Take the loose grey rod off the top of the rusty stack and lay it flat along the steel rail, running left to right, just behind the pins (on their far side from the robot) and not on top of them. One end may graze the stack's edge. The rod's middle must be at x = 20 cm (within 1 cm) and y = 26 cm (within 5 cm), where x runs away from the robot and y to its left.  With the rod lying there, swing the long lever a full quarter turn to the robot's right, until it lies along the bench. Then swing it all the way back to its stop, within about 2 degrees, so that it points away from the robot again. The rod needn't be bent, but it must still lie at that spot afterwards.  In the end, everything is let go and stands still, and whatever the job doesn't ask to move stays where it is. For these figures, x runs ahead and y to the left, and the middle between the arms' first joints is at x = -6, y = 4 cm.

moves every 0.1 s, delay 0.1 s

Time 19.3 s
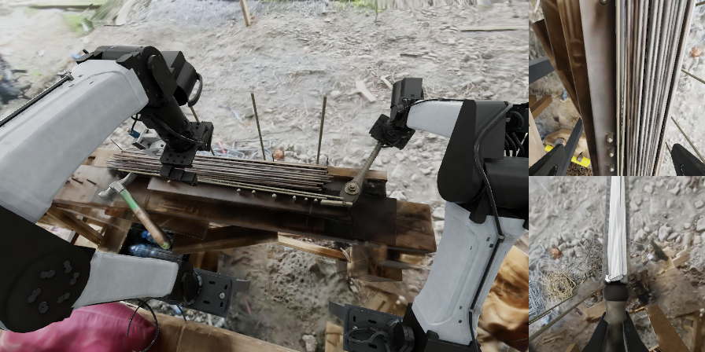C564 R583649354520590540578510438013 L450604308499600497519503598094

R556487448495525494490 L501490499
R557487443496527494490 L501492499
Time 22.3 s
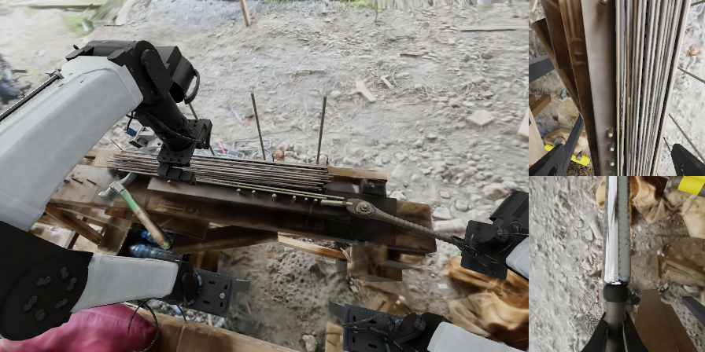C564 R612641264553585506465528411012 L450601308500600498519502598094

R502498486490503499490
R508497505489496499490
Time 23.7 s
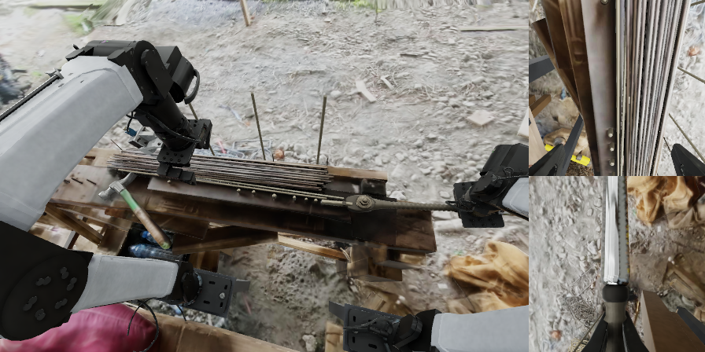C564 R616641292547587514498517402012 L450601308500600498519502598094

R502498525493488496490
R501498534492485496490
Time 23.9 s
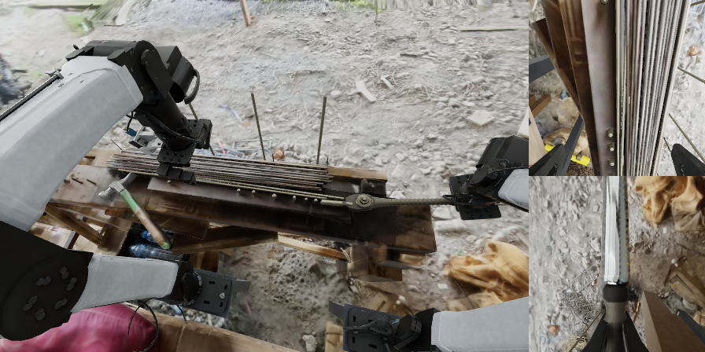C564 R616642297546587516503517401012 L450601308500600498519502598094

R501498526493488496490
R499498526493488496490
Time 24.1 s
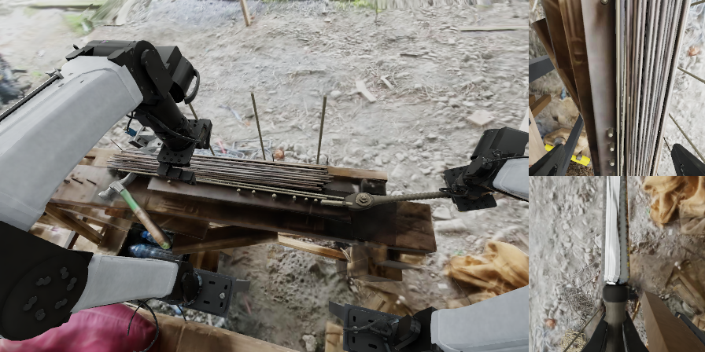C564 R615642304544588519512515402012 L450601308500600498519502598094

R498498525493488496490
R495499533493486496490
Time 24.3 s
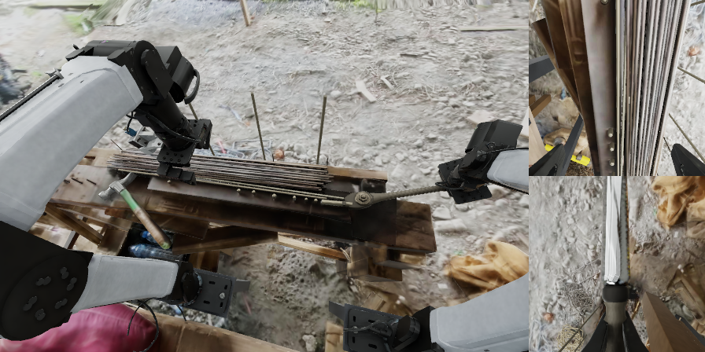C564 R614642307543588521517515402012 L450601308500600498519502598094

R497498524494489495490
R495499524494488495490
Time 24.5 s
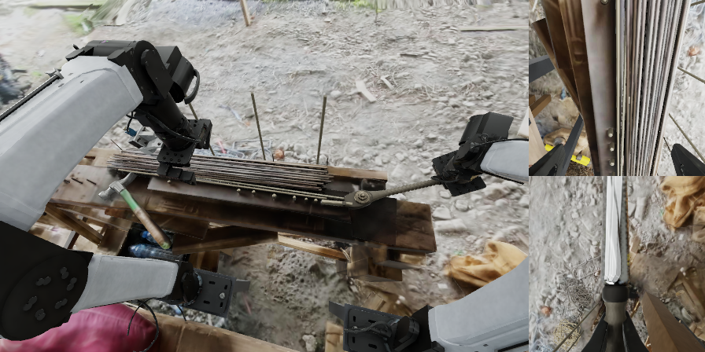C564 R612643315541588523526513404012 L450601308500600498519502598094

R493499525494488495490
R490500533493485495490
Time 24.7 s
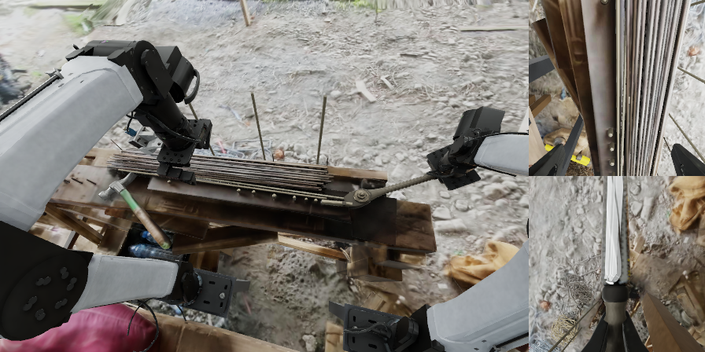C564 R611643319540588525531512406012 L450601308500600498519502598094

R494499525494488495490
R492500524494488495490
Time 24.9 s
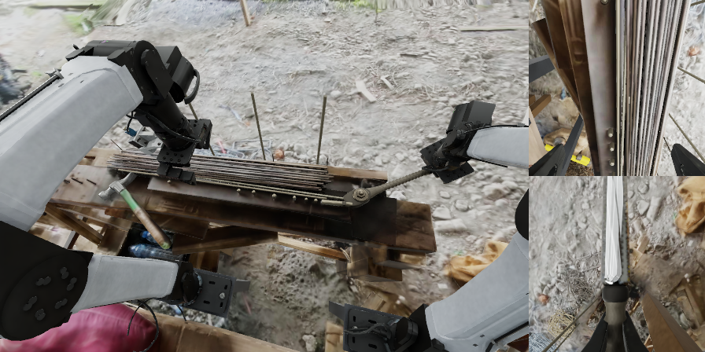C564 R608644325537589527539511409012 L450601308500600498519502598094

R489500524494488495490
R486501529494486495490
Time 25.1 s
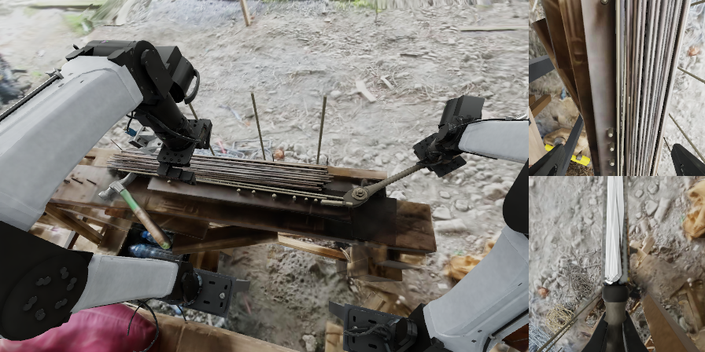C564 R605644329535589528545510411012 L450601308500600498519502598094

R490500522495488495490
R488500522495488495490
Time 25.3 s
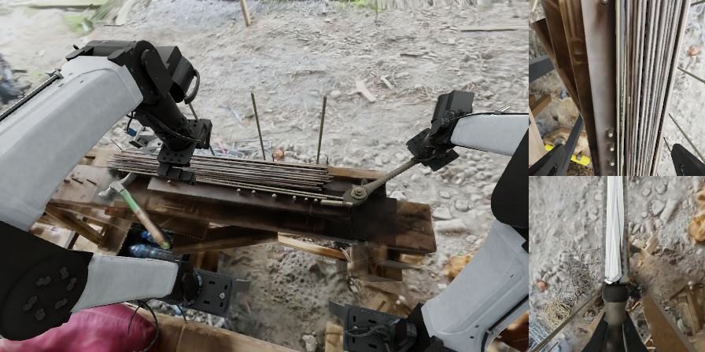C564 R602645334533590530552509415012 L450601308500600498519502598094

R485501522495488495490
R480502528494485495490
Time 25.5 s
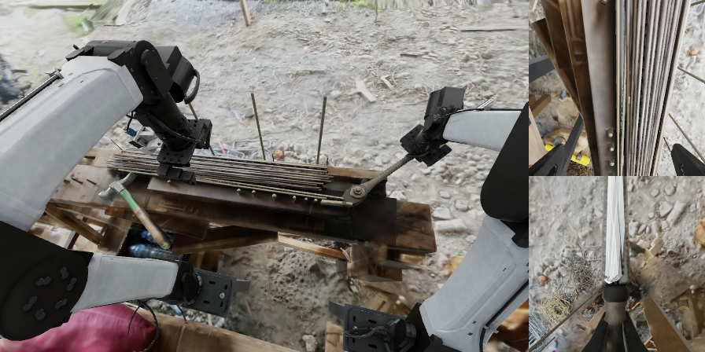C564 R599646338531590531557508418012 L450601308500600498519502598094

R486501521495488495490
R485501520495488495490
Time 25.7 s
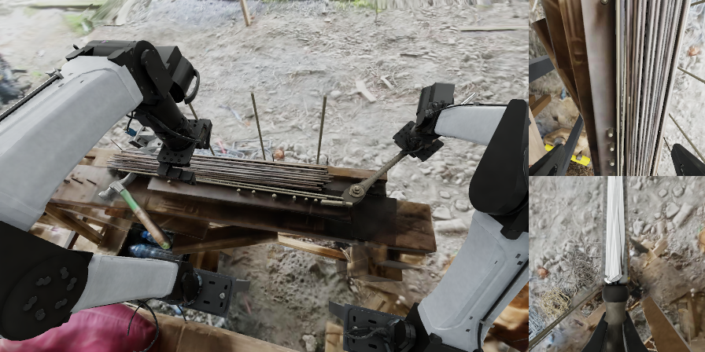C564 R595647343528590532563507423012 L450601308500600498519502598094

R482501519496488495490
R478502523495486495490
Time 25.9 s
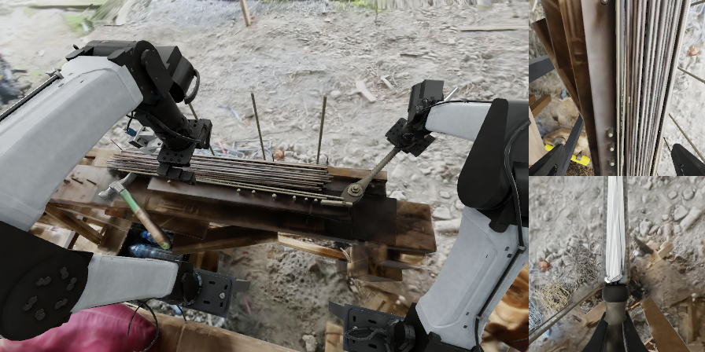C564 R591647347526591533568507427012 L450601308500600498519502598094

R484501517496489495490
R481501517496488495490
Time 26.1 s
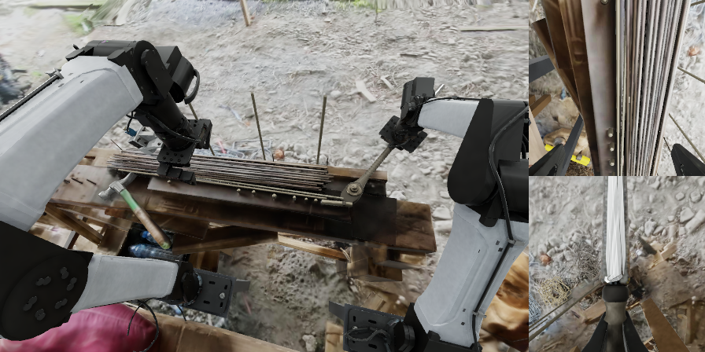C564 R587648351523591534574506432012 L450601308500600498519502598094

R478502517496487495490
R473502520495485496490
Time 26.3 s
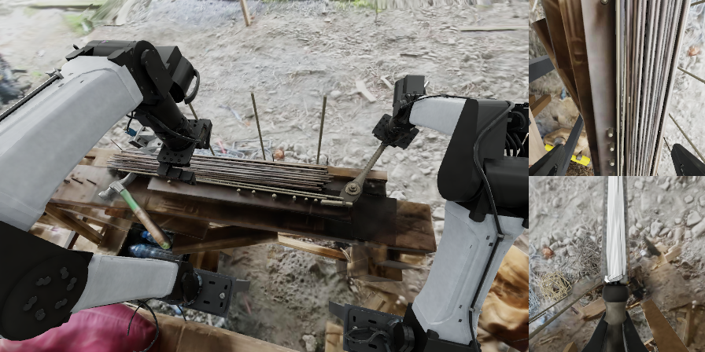C564 R583649354521592534578505437012 L450601308500600498519502598094

R481501515496488495490
R478502514497487495490
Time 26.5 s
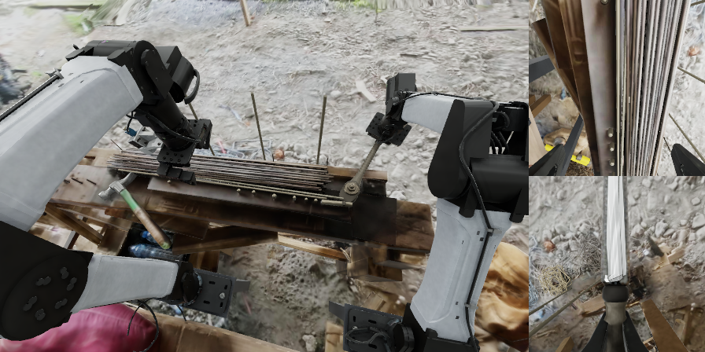C564 R578650357518592534582505443012 L450601308500600498519502598094

R475502514497487495490
R470503516496485496490
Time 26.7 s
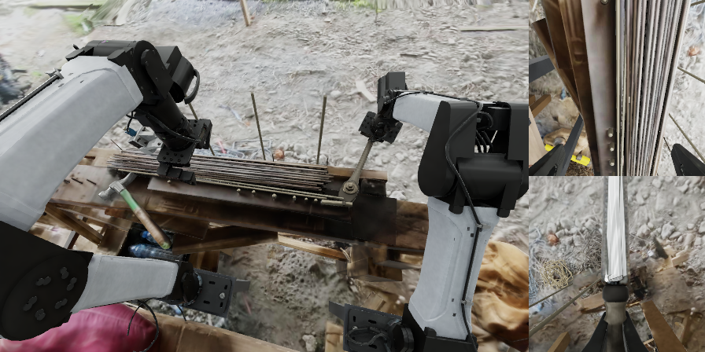C564 R573651359516593534586504449012 L450601308500600498519502598094

R478502512497488496490
R475502512498487496490
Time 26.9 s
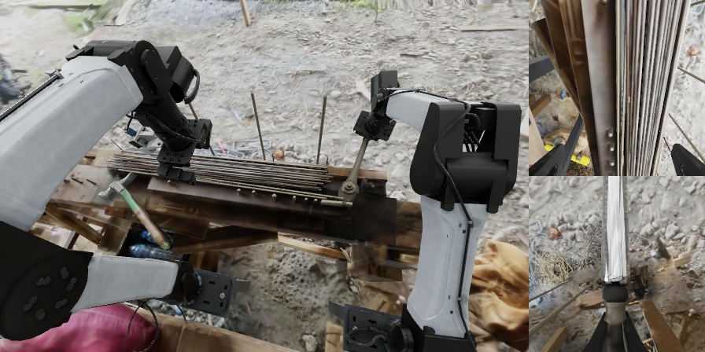C564 R570651361514593534588504452012 L450601308500600498519502598094

R472502511498486496490
R475501509498488495490
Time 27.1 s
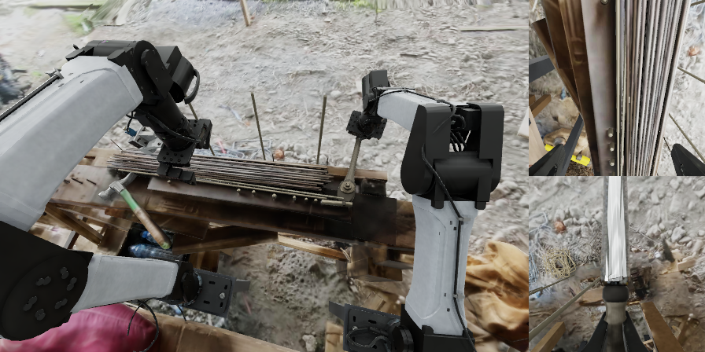C564 R564652363511593534591504460012 L450601308500600498519502598094

R478501508498488495490
R488499505499492495540
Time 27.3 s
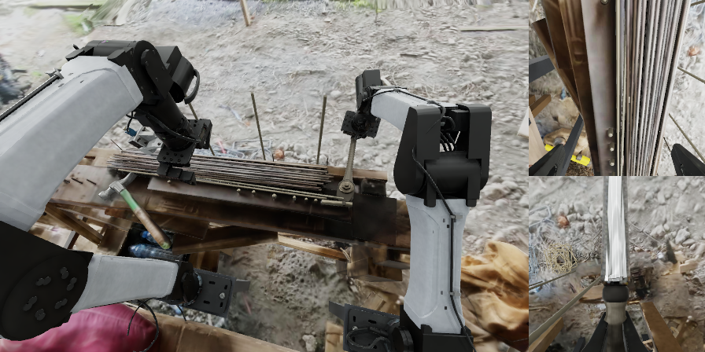C564 R559653365509594533594503466012 L450601308500600498519502598094

R495497503499495495540
R496495501499496496540
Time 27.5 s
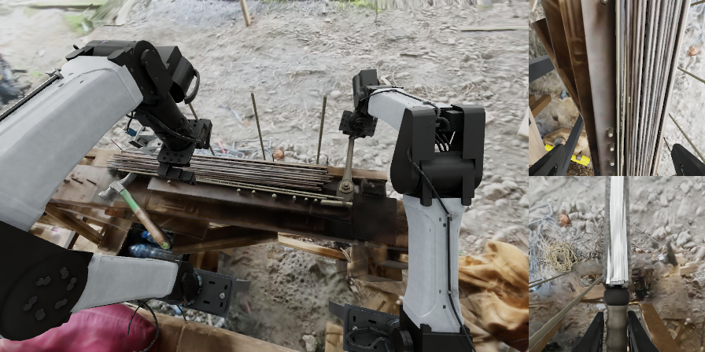C564 R559654365509594534595503468023 L450601308500600498519502598094

R496491496498498497540
R497479491497499497538
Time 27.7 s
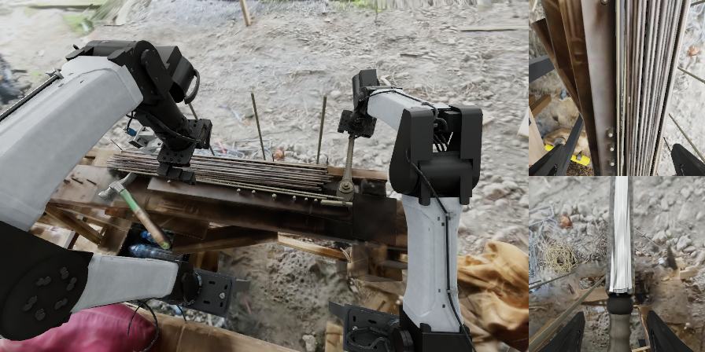C564 R559654367509593535595503470066 L450601308500600498519502598094

R498467487497500497518
R499453482497501497500
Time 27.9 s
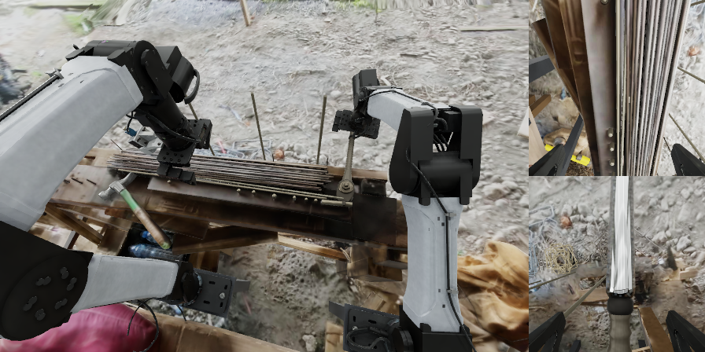C564 R559654367509593535595503470092 L450601308500600498519502598094

R500439478498501497500
R500434479499501497500
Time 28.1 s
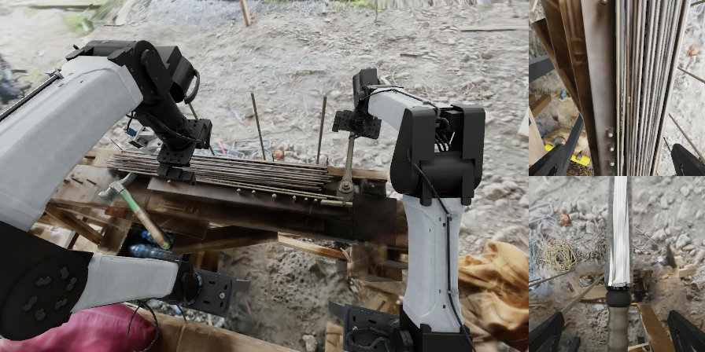C564 R559652365509594534595502470093 L450601308500600498519502598094

R499438477499501497500
R498451474497501497500
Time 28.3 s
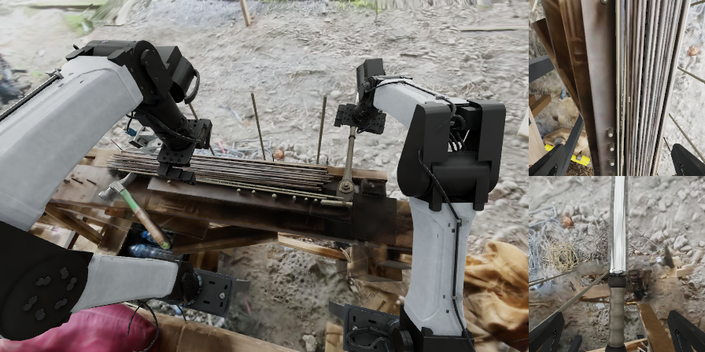C564 R559645365509593535595503470093 L450601308500600498519502598094

R497464469495501497500
R496469470495501497500
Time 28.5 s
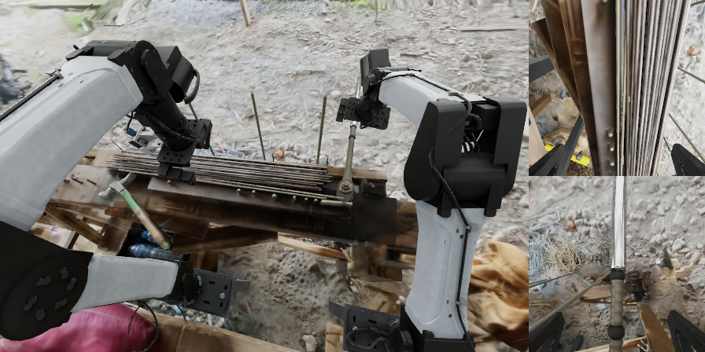C564 R559637363509592537595503470093 L450601308500600498519502598094

R496470474495501497500
R496469478497501497500
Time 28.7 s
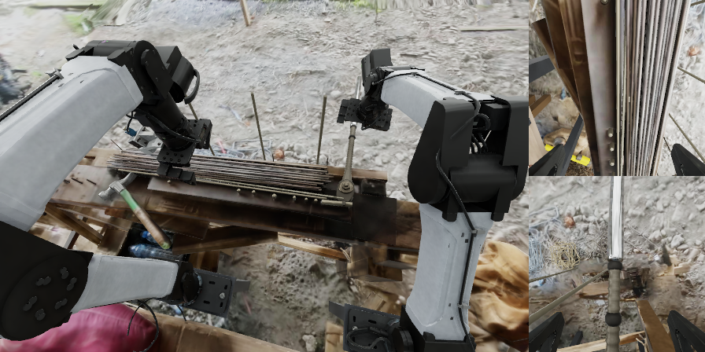C564 R558636361509593536595503470093 L450601308500600498519502598094

R496471481498501497500
R496478483497501497500
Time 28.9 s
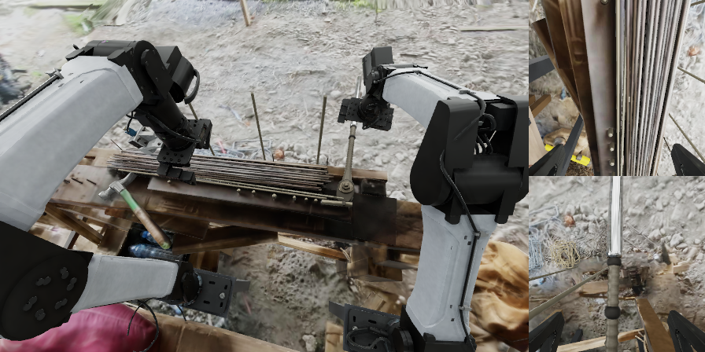C564 R558635360509593535595503470093 L450601308500600498519502598094

R497483486497501497500
R497488487497501497500
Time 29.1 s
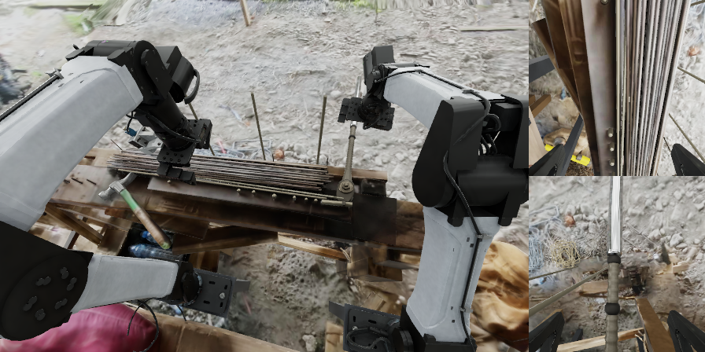C564 R558634359509593536595503470093 L450601308500600498519502598094

R497491488497501497500
R497492488497501497500
R497491488498501497500
R497491487497501497500
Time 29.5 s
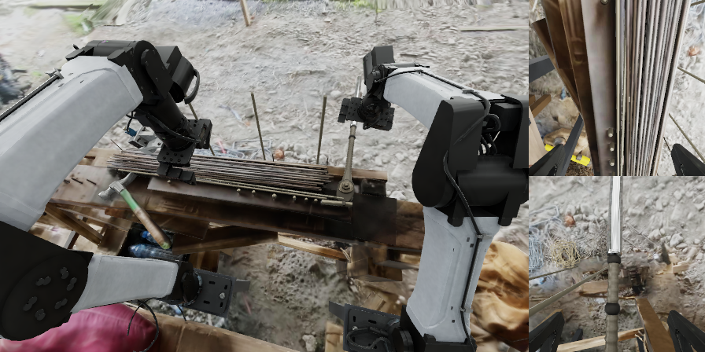C564 R558634359509593536595503470093 L450601308500600498519502598094

R497490488497501497500
R497488489498501497500
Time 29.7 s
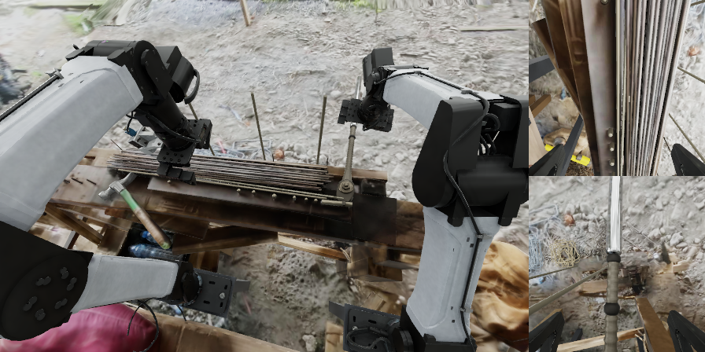C564 R558635359509593535595503470093 L450601308500600498519502598094

R497487489498501497500
R497488489498501497500
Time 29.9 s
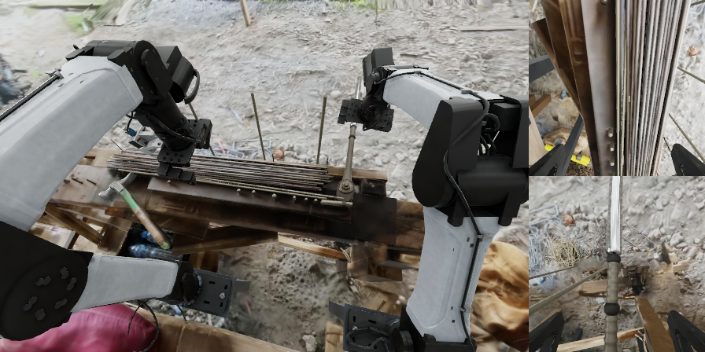C564 R558635359509593535595503470093 L450601308500600498519502598094

R497487489498501497500
R497488489497501497500
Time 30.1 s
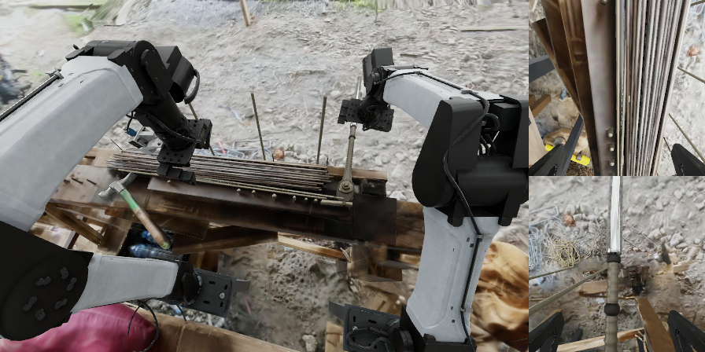C564 R558635359509593535595503470093 L450601308500600498519502598094

R497487488497501497500
R497487489497501497500
R497487488497501497500
R497487488497501497500
R497487488497501497500
R497487488497501497500
R497487488497501497500
R497487489498501497500
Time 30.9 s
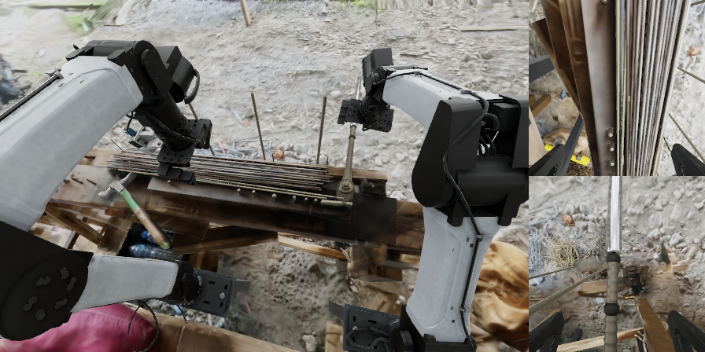C564 R558635358509593535595502470093 L450601308500600498519502598094

R499487492
R501490495
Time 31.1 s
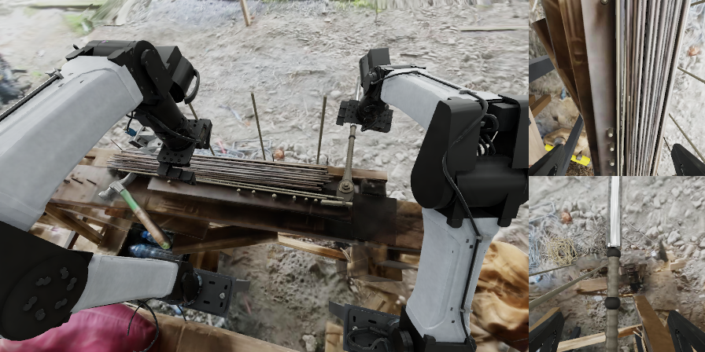C564 R557634357511594534595500470093 L450601308500600498519502598094

R502494496
R502496496
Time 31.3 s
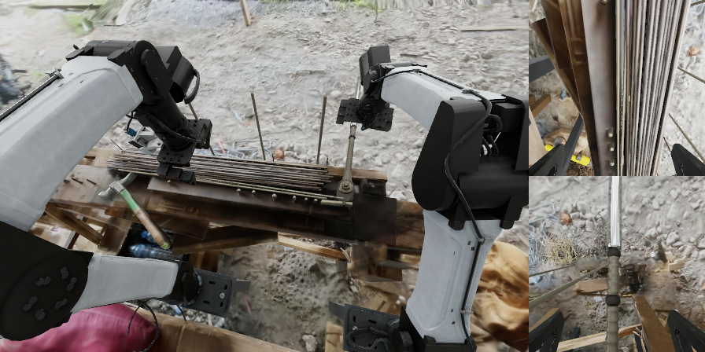C564 R557633357511593534595500470093 L450601308500600498519502598094

R501496496
R501497496
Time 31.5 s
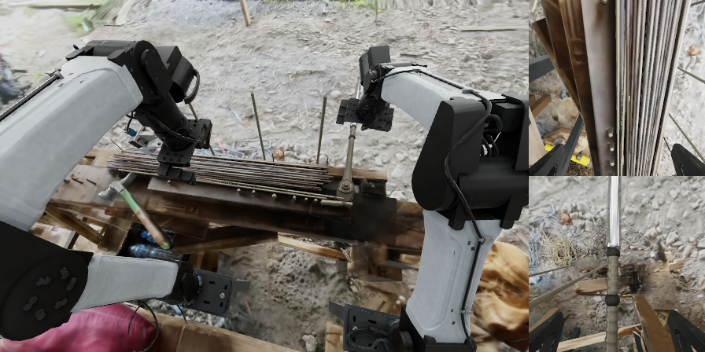C564 R557633357511593534595499470093 L450601308500600498519502598094

R501496496
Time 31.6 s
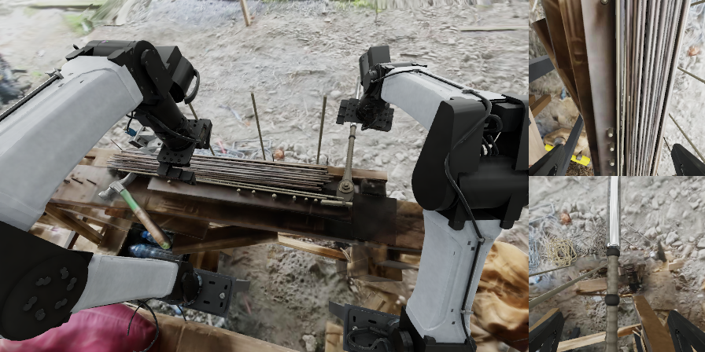C564 R557633357511593534595499470093 L450601308500600498519502598094

done
